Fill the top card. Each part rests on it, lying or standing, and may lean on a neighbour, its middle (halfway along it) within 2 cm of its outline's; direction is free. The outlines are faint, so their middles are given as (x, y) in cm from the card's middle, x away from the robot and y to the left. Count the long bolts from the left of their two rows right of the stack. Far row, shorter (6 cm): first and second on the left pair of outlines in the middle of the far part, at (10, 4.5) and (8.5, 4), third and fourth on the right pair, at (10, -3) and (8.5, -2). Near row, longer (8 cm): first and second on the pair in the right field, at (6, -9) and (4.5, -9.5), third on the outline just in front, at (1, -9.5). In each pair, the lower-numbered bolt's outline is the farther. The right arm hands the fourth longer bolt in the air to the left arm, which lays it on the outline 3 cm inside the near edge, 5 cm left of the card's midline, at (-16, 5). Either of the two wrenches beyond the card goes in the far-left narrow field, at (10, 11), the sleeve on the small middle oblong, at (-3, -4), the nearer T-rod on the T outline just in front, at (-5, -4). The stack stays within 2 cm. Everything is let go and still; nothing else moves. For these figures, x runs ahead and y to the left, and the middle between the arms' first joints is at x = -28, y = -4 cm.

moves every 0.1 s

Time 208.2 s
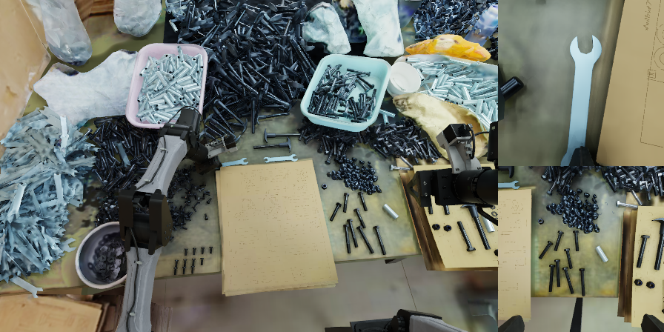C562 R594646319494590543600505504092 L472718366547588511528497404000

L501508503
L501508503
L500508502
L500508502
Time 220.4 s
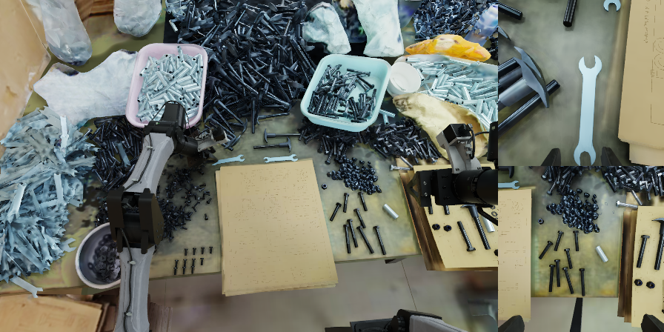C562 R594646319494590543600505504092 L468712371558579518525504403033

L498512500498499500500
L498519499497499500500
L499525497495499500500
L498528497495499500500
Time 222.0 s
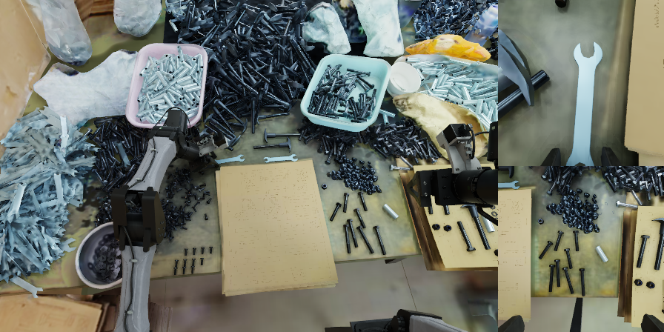C562 R594646319494590543600505504092 L469719370559579515525500403033

L497506497497500502500
L497506497497500502500
L497505498
L497505498498500502466
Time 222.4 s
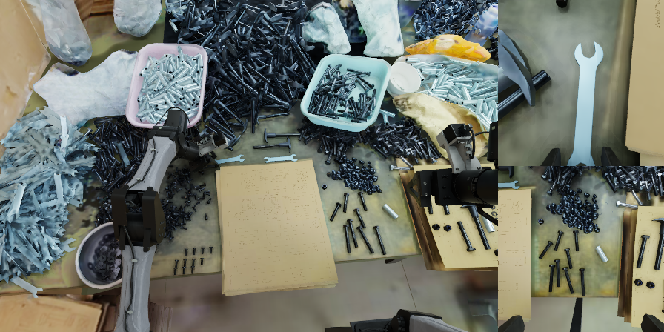C562 R594646319494590543600505504092 L468719370559579515525500403028

L497505498498500502466
L498505496498500501479
L498505496498500501479
L499505496498500501479
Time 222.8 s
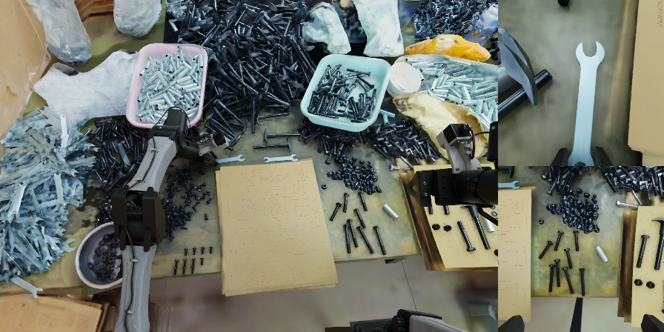C562 R594646319494590543600505504092 L468719370558580515526500403022

L499504496
L499504496
L499504496
L499504496
L499504496
L499504496
L500504496
L500503497
L500503497
L500504497
L499503497
L500503497
L500503497
L500493499500500500490
L500483501502500500490
L500465503506500500490
L500448506510500500490
L500429510514500500490
L501412516520500499490
L503393525525494499490
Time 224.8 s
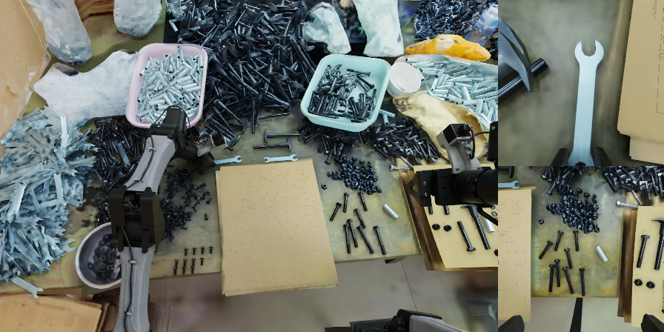C562 R594646319494590543600505504092 L466716368553583515527500404022

L505378532528489498490
L514383531525479498490
L522396529521471498490
L535415518516463496490
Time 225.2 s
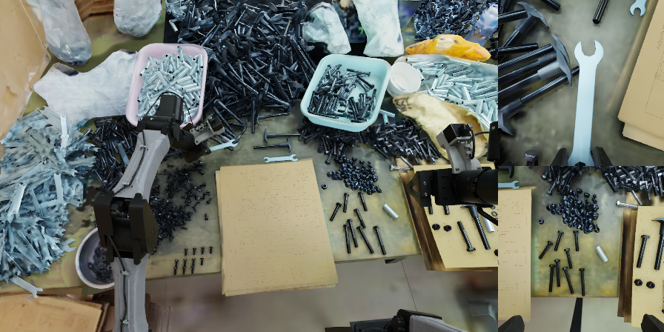C562 R594646319494590543600505504092 L465700369541586530547508412022

L545426514515457494490
L546431506516451490490
L543428505520446487490
L536427499525444484490
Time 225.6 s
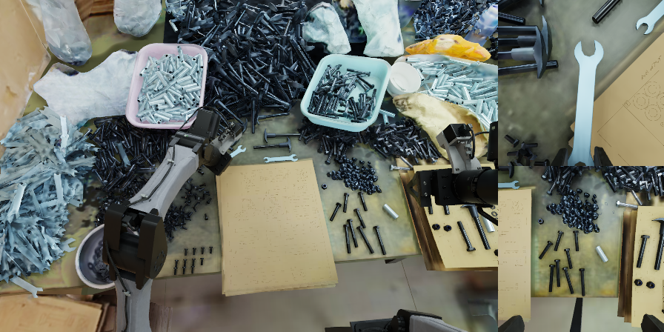C562 R594646319494590543600505504092 L478701358519591537579508439022

L533426496529443481490
L529429492532447478490
L527432490534450476490
L522438490534456476490
